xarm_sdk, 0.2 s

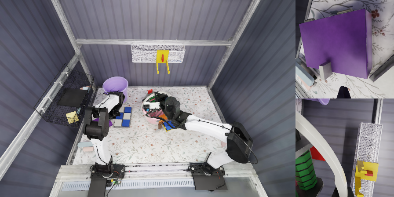R 375 1 306, 92 38 -11, 7 10 99, 8. L 322 344 101, -8 52 -85, 45 -74 -50, 0. Camera -141 71 878, 64 -2 -76, -2 -100 1
right.set_servo_cartesian([374.8, 0.8, 305.9, 96.1, 3.6, 112.8])
right.set_gripper_position(74)
left.set_servo_cartesian([322.4, 343.6, 100.7, -149.4, -10.2, 25.6])
left.set_gripper_position(0)

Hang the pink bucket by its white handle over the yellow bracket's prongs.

right.set_servo_cartesian([373.3, 0.0, 335.7, 90.4, 0.8, 112.7])
right.set_gripper_position(0)
left.set_servo_cartesian([322.2, 343.5, 100.8, -149.4, -10.1, 25.6])
